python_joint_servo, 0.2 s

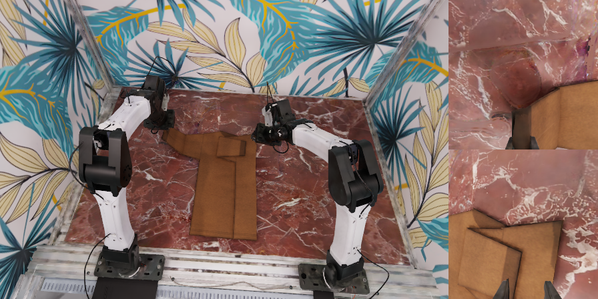R joints 22 118 84 -21 -14 23, 464 -76 67, 41 43 -80, 14 -90 -41, 29. L joints -4 115 94 -47 2 -5, 470 266 97, 34 -6 -94, -1 -100 6, 11. Camera -126 31 884, 54 1 -84, 5 -100 2
right.servo_j([0.382, 2.058, 1.461, -0.365, -0.245, 0.408])
right.gripper.move(0.029)
left.servo_j([-0.062, 2.013, 1.643, -0.828, 0.041, -0.080])
left.gripper.move(0.011)

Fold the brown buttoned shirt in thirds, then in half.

right.servo_j([0.364, 2.000, 1.481, -0.425, -0.282, 0.259])
left.servo_j([-0.087, 1.955, 1.728, -0.951, 0.116, -0.154])
left.gripper.move(0.000)
